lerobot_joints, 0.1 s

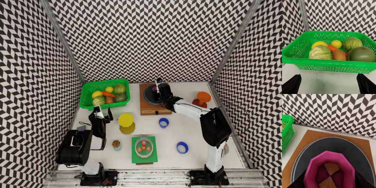R joints 31 112 80 1 13 8, 503 -47 165, 83 22 -51, 26 -97 0, 64. L joints -2 90 13 69 -13 -2, 371 334 128, 97 20 -16, 20 -98 1, 93. Camera -111 55 892, 63 1 -77, 0 -100 -2
{"right_j1.pos": 31.1, "right_j2.pos": 112.2, "right_j3.pos": 80.4, "right_j4.pos": 1.0, "right_j5.pos": 13.4, "right_j6.pos": 8.0, "right_grip.pos": 68, "left_j1.pos": -1.7, "left_j2.pos": 90.0, "left_j3.pos": 13.2, "left_j4.pos": 68.7, "left_j5.pos": -12.7, "left_j6.pos": -2.4, "left_grip.pos": 100}

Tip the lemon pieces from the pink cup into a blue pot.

{"right_j1.pos": 31.1, "right_j2.pos": 109.7, "right_j3.pos": 80.2, "right_j4.pos": -0.1, "right_j5.pos": 13.4, "right_j6.pos": 8.0, "right_grip.pos": 24, "left_j1.pos": -1.7, "left_j2.pos": 90.0, "left_j3.pos": 13.2, "left_j4.pos": 68.7, "left_j5.pos": -12.7, "left_j6.pos": -2.4, "left_grip.pos": 100}
